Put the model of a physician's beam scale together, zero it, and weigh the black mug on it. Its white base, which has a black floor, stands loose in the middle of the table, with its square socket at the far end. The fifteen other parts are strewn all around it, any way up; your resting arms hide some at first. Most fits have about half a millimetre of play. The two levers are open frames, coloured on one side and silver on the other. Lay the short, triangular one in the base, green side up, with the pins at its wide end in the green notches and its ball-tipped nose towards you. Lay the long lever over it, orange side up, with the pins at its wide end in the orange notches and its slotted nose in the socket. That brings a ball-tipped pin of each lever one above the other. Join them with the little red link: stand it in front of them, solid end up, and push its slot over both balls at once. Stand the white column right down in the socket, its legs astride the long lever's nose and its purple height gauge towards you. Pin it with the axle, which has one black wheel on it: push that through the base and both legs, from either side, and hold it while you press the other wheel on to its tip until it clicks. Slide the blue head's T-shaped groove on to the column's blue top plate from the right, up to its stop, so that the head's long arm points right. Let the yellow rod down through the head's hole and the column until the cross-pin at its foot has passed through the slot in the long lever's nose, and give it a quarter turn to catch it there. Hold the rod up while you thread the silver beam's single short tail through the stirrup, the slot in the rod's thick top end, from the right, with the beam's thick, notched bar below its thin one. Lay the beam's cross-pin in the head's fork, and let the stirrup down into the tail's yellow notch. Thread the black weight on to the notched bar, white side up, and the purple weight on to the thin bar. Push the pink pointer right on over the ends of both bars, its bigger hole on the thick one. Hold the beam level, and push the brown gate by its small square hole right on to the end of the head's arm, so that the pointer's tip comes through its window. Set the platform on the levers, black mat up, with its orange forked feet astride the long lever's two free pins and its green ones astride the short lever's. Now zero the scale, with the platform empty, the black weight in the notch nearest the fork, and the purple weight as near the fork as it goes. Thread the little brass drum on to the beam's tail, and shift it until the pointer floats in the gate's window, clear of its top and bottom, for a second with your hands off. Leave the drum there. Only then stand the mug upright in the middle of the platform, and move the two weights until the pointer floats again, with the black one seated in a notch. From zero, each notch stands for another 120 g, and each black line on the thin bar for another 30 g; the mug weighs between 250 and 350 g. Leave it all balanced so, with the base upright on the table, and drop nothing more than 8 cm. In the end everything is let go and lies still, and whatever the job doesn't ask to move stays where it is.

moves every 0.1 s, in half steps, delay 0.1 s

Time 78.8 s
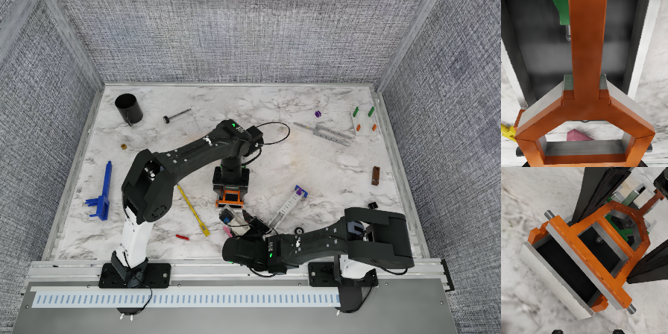C561 R496711330464552578569459559030 L486712345497596472600502496053

L484510508491498504490
L485512507491498504490
L484512505491498504490
L487508501492498503490
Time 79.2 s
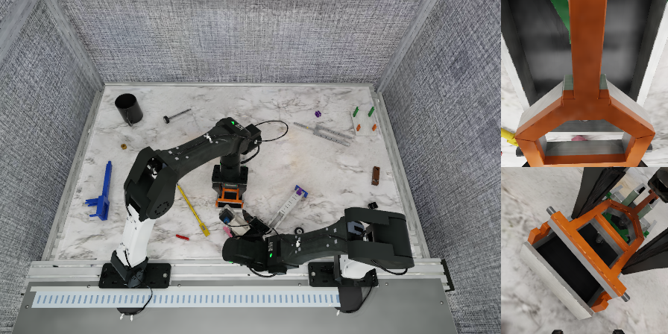C561 R496711330464552578569459559030 L485713348497595470600502496053

L487504499492498503490
L491502497492498503490
L491502497494498502490
L491502497494498502490
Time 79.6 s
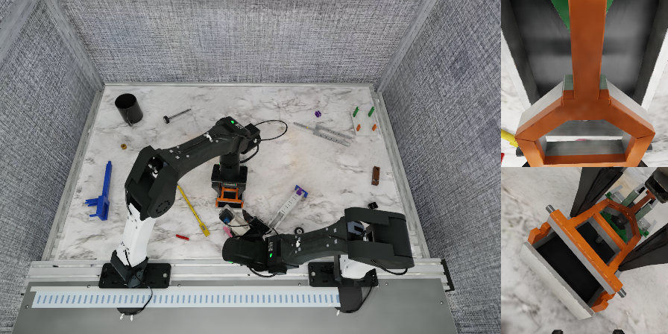C561 R496711330464552578569459559030 L484714348496595470600503496053

L491504497494496502490
L492504495494496502490
L495506496494498502490
L498506494
